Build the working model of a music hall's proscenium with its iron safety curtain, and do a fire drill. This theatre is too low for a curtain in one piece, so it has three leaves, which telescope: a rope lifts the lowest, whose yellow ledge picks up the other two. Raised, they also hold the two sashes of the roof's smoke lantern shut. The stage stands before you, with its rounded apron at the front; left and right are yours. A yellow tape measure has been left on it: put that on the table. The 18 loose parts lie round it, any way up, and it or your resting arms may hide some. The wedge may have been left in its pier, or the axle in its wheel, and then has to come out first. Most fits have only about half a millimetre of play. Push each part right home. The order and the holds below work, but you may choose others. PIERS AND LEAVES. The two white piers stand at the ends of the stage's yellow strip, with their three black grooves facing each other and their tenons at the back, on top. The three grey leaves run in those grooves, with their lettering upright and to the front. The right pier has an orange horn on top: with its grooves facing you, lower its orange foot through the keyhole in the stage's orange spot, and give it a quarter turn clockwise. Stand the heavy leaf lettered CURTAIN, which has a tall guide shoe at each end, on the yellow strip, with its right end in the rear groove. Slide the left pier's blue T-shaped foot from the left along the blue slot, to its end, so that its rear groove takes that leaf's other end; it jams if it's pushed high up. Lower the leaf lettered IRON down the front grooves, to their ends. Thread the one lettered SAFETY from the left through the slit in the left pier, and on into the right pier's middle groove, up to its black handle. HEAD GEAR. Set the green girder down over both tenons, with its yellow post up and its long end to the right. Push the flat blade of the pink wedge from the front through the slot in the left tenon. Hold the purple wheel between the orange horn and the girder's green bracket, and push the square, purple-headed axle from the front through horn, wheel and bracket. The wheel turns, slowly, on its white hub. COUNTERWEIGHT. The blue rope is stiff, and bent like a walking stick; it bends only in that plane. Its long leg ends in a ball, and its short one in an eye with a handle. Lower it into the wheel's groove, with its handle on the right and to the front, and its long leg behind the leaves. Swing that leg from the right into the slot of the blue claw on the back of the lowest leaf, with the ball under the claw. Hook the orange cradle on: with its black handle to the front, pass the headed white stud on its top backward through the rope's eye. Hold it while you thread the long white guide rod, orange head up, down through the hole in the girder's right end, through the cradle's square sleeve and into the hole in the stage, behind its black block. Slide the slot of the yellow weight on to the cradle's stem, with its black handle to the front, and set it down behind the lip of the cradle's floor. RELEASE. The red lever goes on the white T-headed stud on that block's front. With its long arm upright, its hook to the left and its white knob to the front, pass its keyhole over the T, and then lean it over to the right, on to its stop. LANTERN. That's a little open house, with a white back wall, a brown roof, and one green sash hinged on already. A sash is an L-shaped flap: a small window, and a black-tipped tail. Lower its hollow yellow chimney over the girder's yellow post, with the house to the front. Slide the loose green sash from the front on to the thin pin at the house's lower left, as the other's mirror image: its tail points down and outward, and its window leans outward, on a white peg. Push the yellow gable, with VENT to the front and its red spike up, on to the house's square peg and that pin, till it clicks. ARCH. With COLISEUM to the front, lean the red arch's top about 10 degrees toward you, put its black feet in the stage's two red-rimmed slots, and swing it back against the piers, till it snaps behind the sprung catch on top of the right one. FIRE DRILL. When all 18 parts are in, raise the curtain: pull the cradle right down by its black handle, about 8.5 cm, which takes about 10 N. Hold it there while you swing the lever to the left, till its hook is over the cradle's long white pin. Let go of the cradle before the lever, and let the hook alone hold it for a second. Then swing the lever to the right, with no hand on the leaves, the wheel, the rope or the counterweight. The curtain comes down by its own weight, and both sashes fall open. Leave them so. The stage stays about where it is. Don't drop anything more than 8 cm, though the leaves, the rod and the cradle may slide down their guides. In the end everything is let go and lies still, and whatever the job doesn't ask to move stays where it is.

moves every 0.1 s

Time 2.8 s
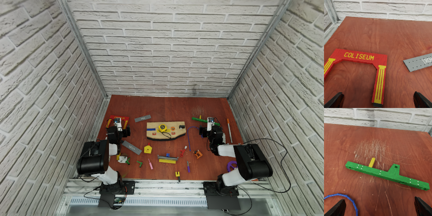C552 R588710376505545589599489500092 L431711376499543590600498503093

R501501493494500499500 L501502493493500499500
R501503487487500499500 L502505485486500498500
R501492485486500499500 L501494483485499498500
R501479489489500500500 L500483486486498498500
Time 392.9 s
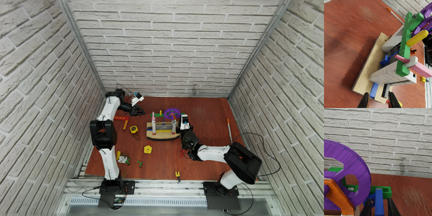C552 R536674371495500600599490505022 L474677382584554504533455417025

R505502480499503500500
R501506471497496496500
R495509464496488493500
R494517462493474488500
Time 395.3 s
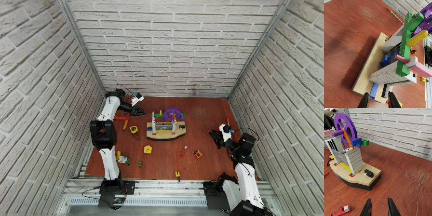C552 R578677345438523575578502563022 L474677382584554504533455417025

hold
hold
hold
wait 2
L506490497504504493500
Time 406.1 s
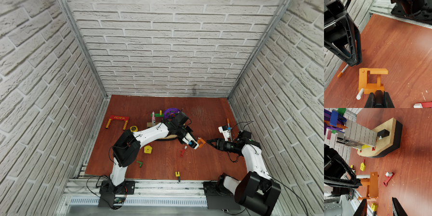C552 R574688333423546543558579520034 L556688333579557478441559445013

R498498499 L500505500
L500505500
L500505500
L500504500
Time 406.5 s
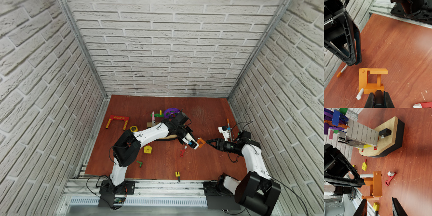C552 R574688333422545543557580519034 L556688333579558478441559445013

L499503500
hold
hold
hold
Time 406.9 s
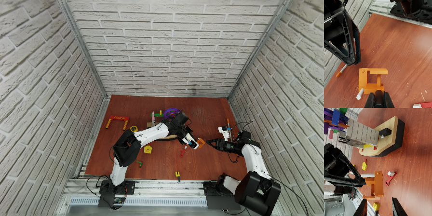C552 R574688333422545542557580519034 L556689333578558478441559445013

hold
hold
hold
R495502504
R489504507
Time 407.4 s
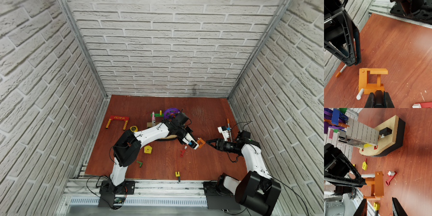C552 R573688333421545541556580520034 L556689333578558477441558444013

R490505506
R492507506
R494508507500503499500
R494509507500503498500
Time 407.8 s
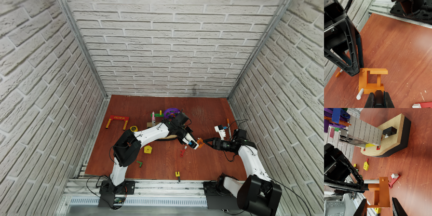C552 R568689334420544540555581522034 L556689333578558477441558444013

R495509507500503498500
R497509508500504498500
R497509507500503498500
R498509506500503497500
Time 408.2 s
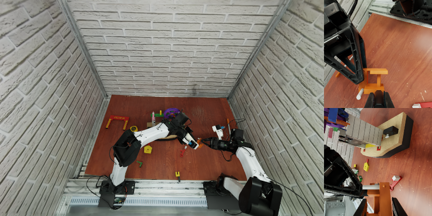C552 R566690336419544540555581521034 L556689333578558477441558444013

R499507506500503497500
R499508506500504497500
R501507504500504497500
R502506503500503497500
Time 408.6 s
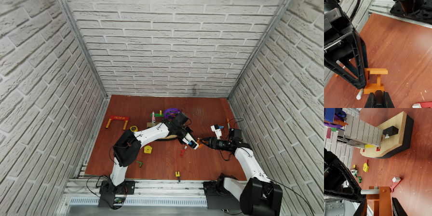C552 R565691336420544540555581521034 L556689333578558478441559445013

R503505503501503498500
R503505503501503498500
R503505502501503498500
R503505501500502498500
